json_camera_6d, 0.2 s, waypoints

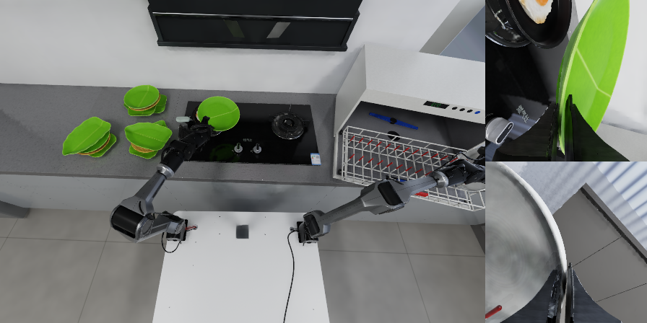R 913 54 720, 93 11 34, 29 33 -90, 3. L -134 -140 854, 34 -47 82, 31 -76 -57, 6. Camera 865, 1 -48 -88
{"right": {"position": [0.913, 0.054, 0.720], "rotation": [0.216, -0.936, -0.277, 0.288, 0.332, -0.898], "gripper": 0.003}, "left": {"position": [-0.134, -0.140, 0.854], "rotation": [-0.888, -0.445, 0.116, 0.309, -0.764, -0.566], "gripper": 0.006}}

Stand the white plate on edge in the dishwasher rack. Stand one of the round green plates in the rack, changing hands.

{"right": {"position": [0.913, 0.045, 0.707], "rotation": [0.180, -0.953, -0.243, 0.264, 0.284, -0.922], "gripper": 0.000}, "left": {"position": [-0.134, -0.138, 0.853], "rotation": [-0.888, -0.448, 0.105, 0.317, -0.761, -0.566], "gripper": 0.000}}
